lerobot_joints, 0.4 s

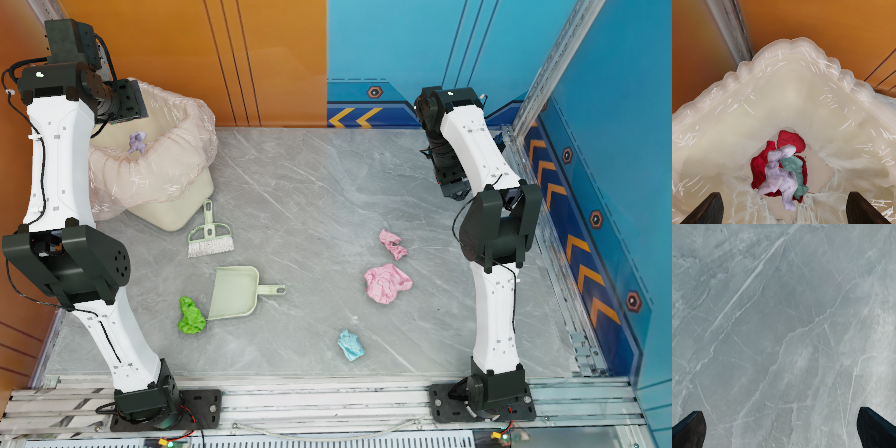R joints 9 134 133 -90 23 92, 451 -301 140, 5 -40 -92, -99 -12 -1, 91. L joints 9 116 133 -65 -6 -6, 505 400 307, 64 21 -74, 30 -95 0, 73. Camera -110 1 851, 53 -3 -85, -3 -100 2
{"right_j1.pos": 8.6, "right_j2.pos": 133.6, "right_j3.pos": 132.9, "right_j4.pos": -89.9, "right_j5.pos": 23.3, "right_j6.pos": 92.5, "right_grip.pos": 99, "left_j1.pos": 8.7, "left_j2.pos": 116.2, "left_j3.pos": 132.8, "left_j4.pos": -64.9, "left_j5.pos": -5.7, "left_j6.pos": -6.4, "left_grip.pos": 79}

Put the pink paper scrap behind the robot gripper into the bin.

{"right_j1.pos": 8.6, "right_j2.pos": 133.6, "right_j3.pos": 132.9, "right_j4.pos": -89.9, "right_j5.pos": 23.3, "right_j6.pos": 92.5, "right_grip.pos": 99, "left_j1.pos": 8.9, "left_j2.pos": 116.4, "left_j3.pos": 132.4, "left_j4.pos": -64.9, "left_j5.pos": -5.7, "left_j6.pos": -7.0, "left_grip.pos": 100}
